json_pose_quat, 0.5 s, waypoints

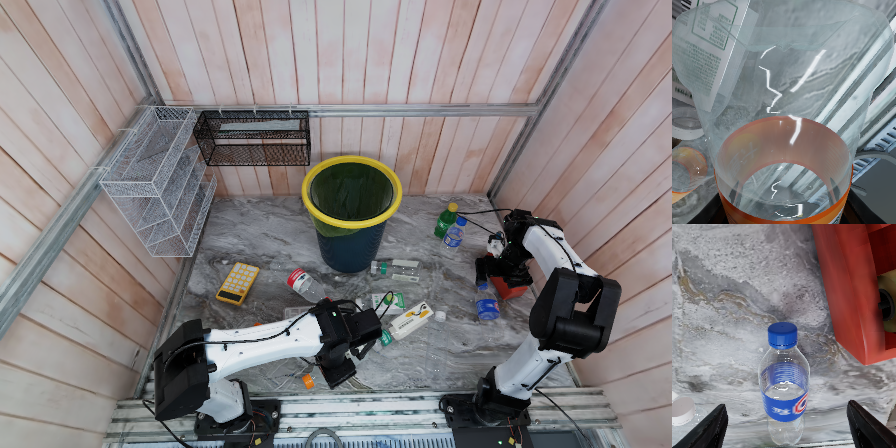R 295 -396 102, -4 -1 -100, -13 -99 1, 83. L 82 75 103, -2 1 -100, -87 -50 1, 58. Camera -121 69 891, 63 -2 -77, -3 -100 0
{"right": {"position": [0.295, -0.396, 0.102], "rotation": [0.005, 0.998, -0.063, -0.017], "gripper": 0.083}, "left": {"position": [0.082, 0.075, 0.103], "rotation": [0.002, 0.866, -0.500, -0.010], "gripper": 0.058}}

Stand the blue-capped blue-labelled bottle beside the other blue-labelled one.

{"right": {"position": [0.270, -0.391, 0.097], "rotation": [-0.007, 0.996, -0.057, -0.070], "gripper": 0.082}, "left": {"position": [0.082, 0.075, 0.105], "rotation": [0.000, 0.866, -0.500, -0.013], "gripper": 0.051}}
